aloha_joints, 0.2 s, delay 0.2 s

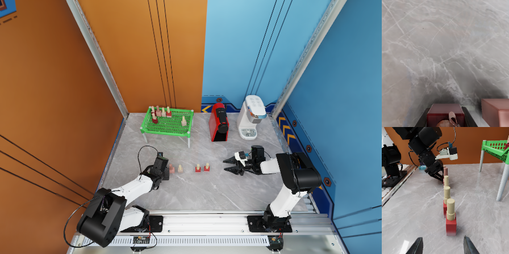R joints 4 103 32 26 -84 -43, 264 -121 97, 1 100 -8, 100 -1 -3, 42. L joints -23 71 23 -10 -13 -20, 263 239 21, 56 2 -83, 1 -100 -2, 32. Camera -124 66 892, 64 0 -77, 0 -100 -1
[-0.399, 1.240, 0.406, -0.172, -0.234, -0.342, 0.34, 0.066, 1.790, 0.550, 0.462, -1.463, -0.757, 0.45]

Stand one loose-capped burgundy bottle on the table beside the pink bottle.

[-0.408, 1.254, 0.388, -0.112, -0.236, -0.341, 0.00, 0.066, 1.790, 0.550, 0.462, -1.463, -0.757, 0.44]
